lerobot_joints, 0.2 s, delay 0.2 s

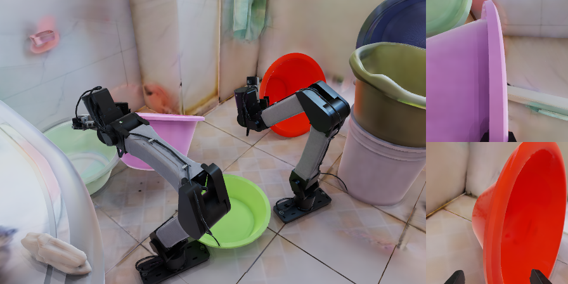R joints 14 84 39 27 62 3, 375 -284 203, 64 -75 -16, -71 -66 23, 58. L joints 21 57 64 -35 38 -71, 311 242 335, 87 -32 -38, 36 -14 92, 13. Camera -491 362 875, 68 -35 -64, -45 -89 0
{"right_j1.pos": 14.3, "right_j2.pos": 83.7, "right_j3.pos": 38.6, "right_j4.pos": 26.8, "right_j5.pos": 62.3, "right_j6.pos": 3.0, "right_grip.pos": 63, "left_j1.pos": 20.8, "left_j2.pos": 56.6, "left_j3.pos": 63.9, "left_j4.pos": -35.3, "left_j5.pos": 38.2, "left_j6.pos": -71.2, "left_grip.pos": 14}

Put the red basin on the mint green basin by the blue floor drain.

{"right_j1.pos": 15.3, "right_j2.pos": 88.1, "right_j3.pos": 37.7, "right_j4.pos": 35.1, "right_j5.pos": 66.3, "right_j6.pos": 0.2, "right_grip.pos": 63, "left_j1.pos": 20.7, "left_j2.pos": 56.3, "left_j3.pos": 64.0, "left_j4.pos": -34.5, "left_j5.pos": 33.4, "left_j6.pos": -70.8, "left_grip.pos": 0}
